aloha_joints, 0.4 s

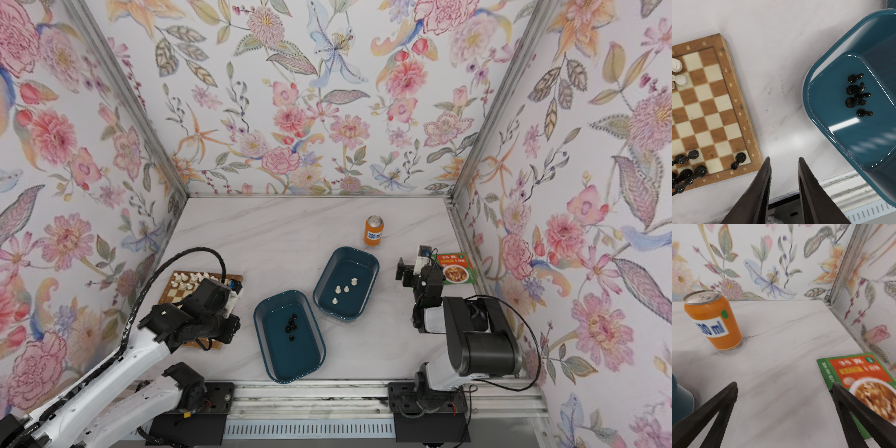R joints -2 89 16 53 4 0, 369 -328 89, 94 -10 -34, -9 -99 3, 95. L joints -30 48 35 -56 -2 -10, 162 218 98, 33 -15 -93, -34 -94 3, 28. Camera -120 -60 882, 63 -1 -77, 0 -100 1
[-0.515, 0.835, 0.616, -0.982, -0.029, -0.170, 0.30, -0.035, 1.545, 0.273, 0.919, 0.067, -0.008, 1.00]

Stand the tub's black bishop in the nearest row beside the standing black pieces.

[-0.775, 1.054, 0.766, -0.878, -0.081, -0.333, 0.31, -0.035, 1.545, 0.273, 0.919, 0.067, -0.008, 1.00]
